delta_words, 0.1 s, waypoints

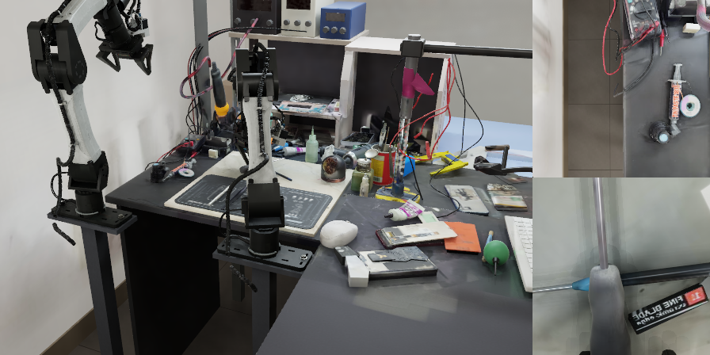R -35 588 1406, 4 100 -3, 54 -5 -84, 36. L -359 317 1428, 17 89 43, 92 1 -38, 94. Camera 619, 0 41 91, 100 0 0

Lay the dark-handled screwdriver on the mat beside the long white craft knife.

R left 7 down 11 away 3 tipaway 2 ccw 1 tipleft 1 open 1 L right 0 tipaway 0
